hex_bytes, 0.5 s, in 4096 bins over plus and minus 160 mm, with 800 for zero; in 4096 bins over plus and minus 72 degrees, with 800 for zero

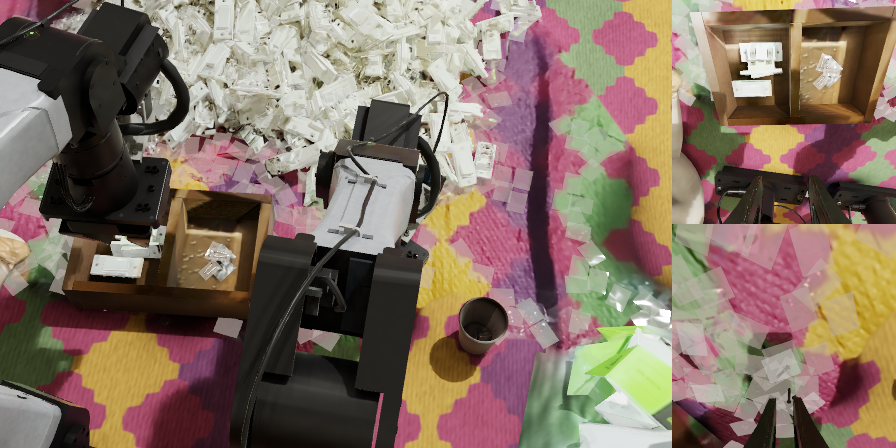R 35 829 374, 1 100 8, 80 4 -60, 14. L -199 707 366, 0 100 -2, 100 0 -9, 34. Camera 870, 0 88 47, 100 0 0

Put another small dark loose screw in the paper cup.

7B58178867DF7B6801D858008008008008008009ED
